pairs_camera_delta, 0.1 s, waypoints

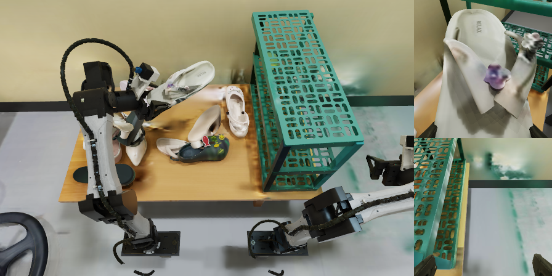R 527 61 731, 2 -45 89, 100 -2 -3, 93. L -132 -121 739, 79 -19 58, 50 75 -44, 71. Camera 981, -2 -50 -87

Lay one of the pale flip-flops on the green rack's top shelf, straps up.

R: position x=+0 y=+0 z=+0 | L: position x=+69 y=-4 z=-95 rotation rx=+1.6 ry=+3.2 rz=-4.8 grip=-41
